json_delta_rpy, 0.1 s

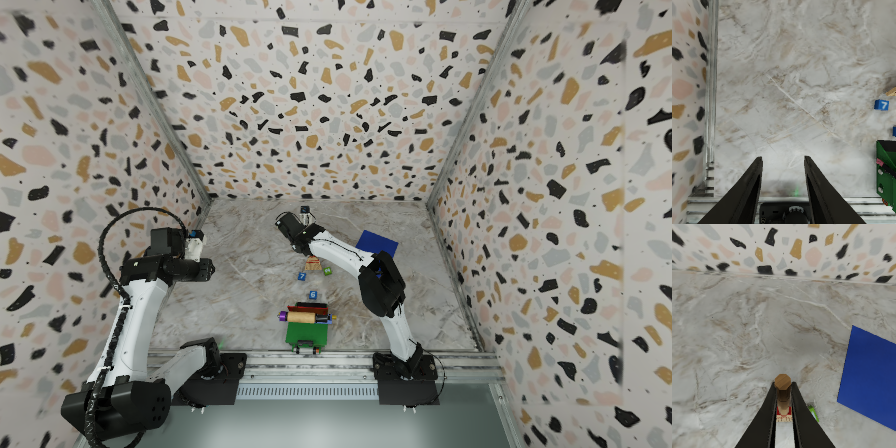R 412 20 153, 71 -6 -70, 0 -100 9, 14. L 233 334 198, 48 -1 -87, 1 -100 1, 43. Camera -133 -52 872, 64 -3 -76, 0 -100 4

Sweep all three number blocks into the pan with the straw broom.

{"right": {"position": {"x": -0.4, "y": 1.5, "z": -1.2}, "rotation": {"roll": 0.4, "pitch": -0.1, "yaw": 0.1}, "grip": 0.00}, "left": {"grip": 0.47}}
